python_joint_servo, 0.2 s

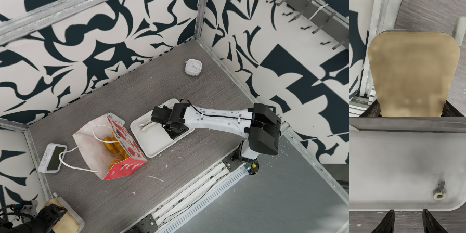R joints 38 106 77 -60 0 38, 272 -95 59, 2 1 -100, 0 -100 -1, 41. L joints 39 99 74 -65 0 18, 239 499 81, 0 -1 -100, 35 -94 1, 64. Camera 149 -1 750, 26 -18 -95, -56 -83 0
right.servo_j([0.664, 1.842, 1.349, -1.041, 0.000, 0.663])
right.gripper.move(0.041)
left.servo_j([0.686, 1.725, 1.289, -1.137, 0.005, 0.320])
left.gripper.move(0.064)

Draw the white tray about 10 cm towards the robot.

right.servo_j([0.688, 1.904, 1.396, -1.069, -0.001, 0.696])
right.gripper.move(0.042)
left.gripper.move(0.058)
